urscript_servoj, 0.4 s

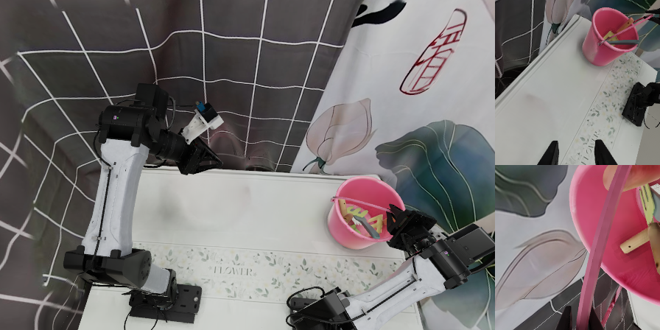R joints -58 58 56 -55 -54 62, 232 -348 260, 86 15 -49, -51 32 -80, 13. L joints -1 86 109 -94 46 40, 266 106 362, 21 -72 -66, -79 -53 31, 31. Camera -86 5 913, 53 3 -85, 10 -99 2
servoj([-1.0199, 1.0110, 0.9757, -0.9586, -0.9393, 1.0886]) # right
rq_move(221) # right
servoj([-0.0095, 1.5053, 1.9024, -1.6474, 0.8034, 0.7019]) # left
rq_move(171) # left

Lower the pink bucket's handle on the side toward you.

servoj([-1.2100, 1.0941, 0.9906, -1.2667, -1.0194, 0.5072]) # right
rq_move(222) # right
rq_move(169) # left
